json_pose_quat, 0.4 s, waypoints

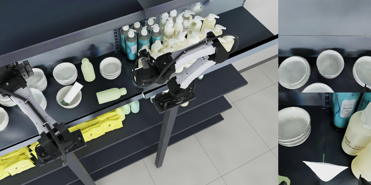R 149 -179 160, 81 8 -58, 7 -100 -4, 79. L 277 352 309, 84 -2 -54, -2 -100 2, 92. Camera -516 156 1116, 48 -23 -84, -43 -90 0
{"right": {"position": [0.149, -0.179, 0.160], "rotation": [0.034, -0.888, -0.024, -0.457], "gripper": 0.079}, "left": {"position": [0.277, 0.352, 0.309], "rotation": [0.011, 0.879, -0.003, 0.477], "gripper": 0.092}}

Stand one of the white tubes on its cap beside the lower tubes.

{"right": {"position": [0.174, -0.177, 0.118], "rotation": [0.022, -0.833, -0.029, -0.552], "gripper": 0.080}}
